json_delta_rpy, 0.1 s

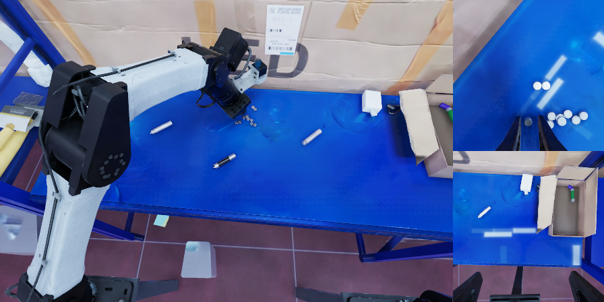R 274 -357 306, 45 -1 -89, 0 -100 1, 95. L 475 9 17, 26 -32 -91, -78 -63 0, 21. Camera 60 4 556, 46 6 -89, 6 -100 -4

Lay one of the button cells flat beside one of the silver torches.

{"left": {"position": {"x": 0.4, "y": -0.3, "z": 0.6}, "grip": 0.21}}
